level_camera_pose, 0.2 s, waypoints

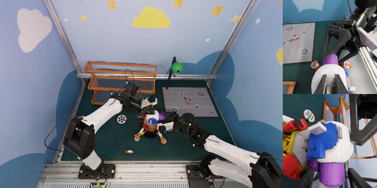R 140 698 395, -69 35 64, 4 -86 51, 58. L 80 650 406, 87 49 -7, -8 0 -100, 16. Camera 882, 2 77 64, 100 -2 0
R535675349431535564504414551058 L520662352587549493492500400016

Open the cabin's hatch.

R536675348432536563503415552058 L520662351587549493492500400012
